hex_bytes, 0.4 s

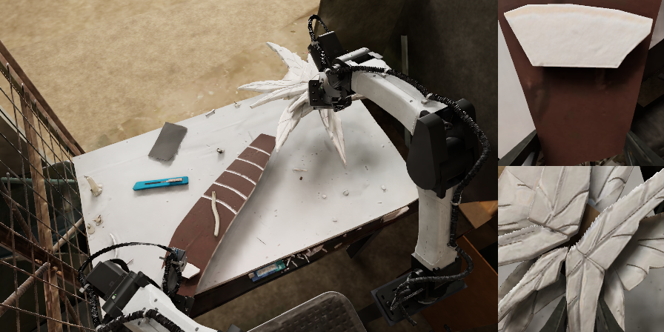R 196 755 626, 0 91 41, 100 -1 2, 27. L -174 826 127, 5 99 15, 95 0 -30, 77. Camera 873, 0 87 50, 100 0 0

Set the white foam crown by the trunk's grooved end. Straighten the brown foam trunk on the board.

7148747AD80E7F57C9FFF89D7668137D57FF90C9C1
